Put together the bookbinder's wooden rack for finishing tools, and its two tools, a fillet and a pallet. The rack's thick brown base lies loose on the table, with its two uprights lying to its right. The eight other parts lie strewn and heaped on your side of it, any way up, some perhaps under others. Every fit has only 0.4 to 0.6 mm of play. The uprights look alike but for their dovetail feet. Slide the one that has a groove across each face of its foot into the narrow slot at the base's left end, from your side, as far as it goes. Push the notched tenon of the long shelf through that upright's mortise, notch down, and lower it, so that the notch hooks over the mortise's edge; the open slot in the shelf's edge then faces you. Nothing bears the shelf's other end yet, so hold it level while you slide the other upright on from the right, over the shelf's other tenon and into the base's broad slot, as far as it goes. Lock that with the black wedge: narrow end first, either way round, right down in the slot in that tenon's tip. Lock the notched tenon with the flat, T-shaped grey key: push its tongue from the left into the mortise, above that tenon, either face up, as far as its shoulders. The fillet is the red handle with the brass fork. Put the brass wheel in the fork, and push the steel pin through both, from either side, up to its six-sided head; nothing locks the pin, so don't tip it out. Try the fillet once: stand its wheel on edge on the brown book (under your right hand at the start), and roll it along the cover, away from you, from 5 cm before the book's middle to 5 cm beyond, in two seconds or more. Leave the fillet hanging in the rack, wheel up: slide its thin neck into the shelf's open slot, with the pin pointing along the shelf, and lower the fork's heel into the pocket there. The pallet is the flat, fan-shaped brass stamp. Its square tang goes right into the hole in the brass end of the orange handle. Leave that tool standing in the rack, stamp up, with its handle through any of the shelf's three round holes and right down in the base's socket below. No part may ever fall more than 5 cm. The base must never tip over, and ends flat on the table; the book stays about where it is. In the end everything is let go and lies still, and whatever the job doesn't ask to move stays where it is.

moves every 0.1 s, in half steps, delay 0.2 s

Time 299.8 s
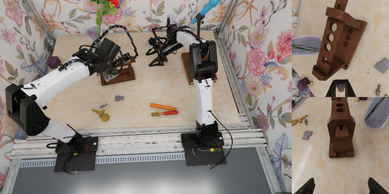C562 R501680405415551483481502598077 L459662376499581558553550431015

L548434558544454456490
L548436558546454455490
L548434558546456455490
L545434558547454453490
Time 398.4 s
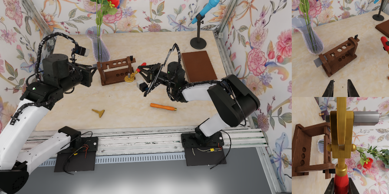C562 R493661373416512553505405530019 L444642361534551579592500460022

R581542515453548500490
R582546514452548499490
R583548510450548500490
R584550508449548499490
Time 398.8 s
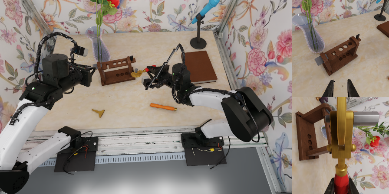C562 R504663375430524567516413547019 L443642361533552579592499462022

R584550505449548499490
R583550504450546500490
R581542505453546500490
R579530506455546501490
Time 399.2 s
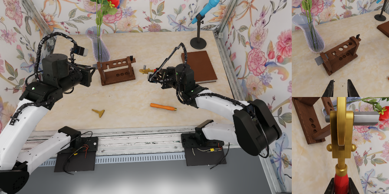C562 R514668375444538573526424559019 L443642361533552579592499462022

R576518506459546502490
R576516506459546502490
R577518502459546502490
R578522500459544502490
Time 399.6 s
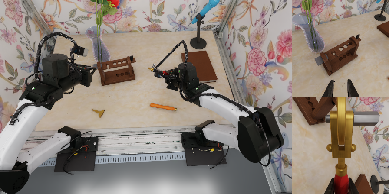C562 R525673376460553575540437567019 L443642361533552579592499462022

R576522496459544502490
R576522496459544502490
R573522496456542503490
R573526493456542503490
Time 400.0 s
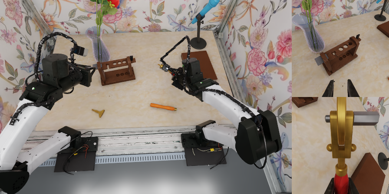C562 R538675377477568569557452566019 L443642361533552579592499462022

R573528491456542503490
R570528488456542503490
R570526488455542501490
R570524488456540500490
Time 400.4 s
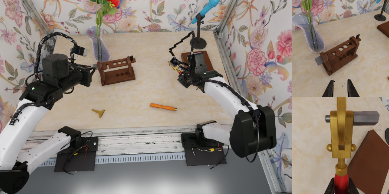C562 R549679378489581558572466561019 L443642361533552579592499462022

R571522487456540500490
R572524482456540500490
R571526481455540501490
R570526478455540501490
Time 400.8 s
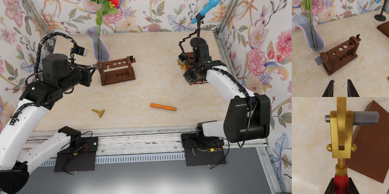C562 R558681379498589545582476551019 L443642361533552579592499462022

R569524477453540503490
R569524474453538503490
R546516473463526500490
R540516471466524500490
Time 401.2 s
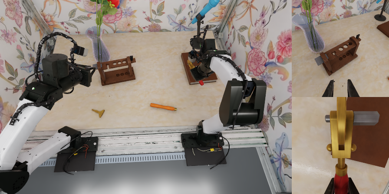C562 R570684379504596527592486536019 L443642361533552579592499462022

R536514470466522500490
R540514474465524502490
R532512474470518501490
R524510471473514501490
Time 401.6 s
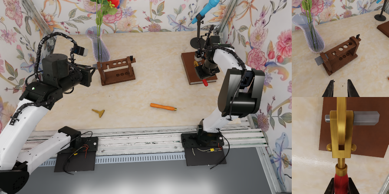C562 R576686379506599516596490525019 L443642361533552579592499462022

R520510470473512501490
R523508472475512502490
R525510474476512501490
R522508471476512501490
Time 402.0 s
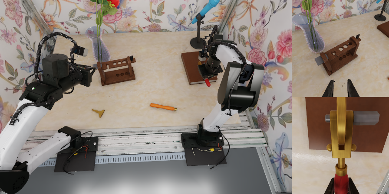C562 R580687379506600508598493518019 L443642361533552579592499462022

R520508473474510499490
R517508473476510501490
R513506472479506500490
R509504471480504502490
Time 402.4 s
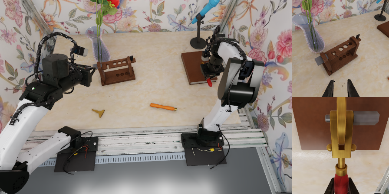C562 R582688379506600504599494514019 L443642361533552579592499462022

R505502473483502502490
R503504474483500502490
R503504474484500500490
R503504474484500500490
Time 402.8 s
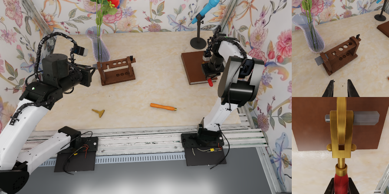C562 R583688379506600502599494512019 L443642361533552579592499462022

R504504477486500501490
R503502481489500501490
R502500486493498499490
R499500492
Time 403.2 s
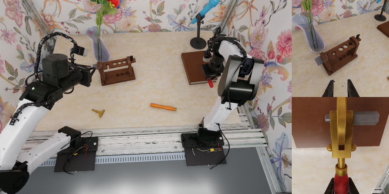C562 R583689377505600497599495512019 L443642361533552579592499462022

hold
hold
hold
hold
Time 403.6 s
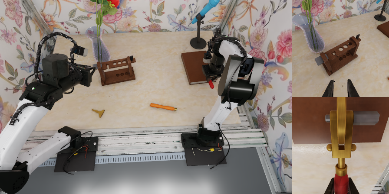C562 R584689376506600495599495512019 L443642361533552579592499462022

R497506500
R497512500
R497518500
R498524499
R498526499502502501490
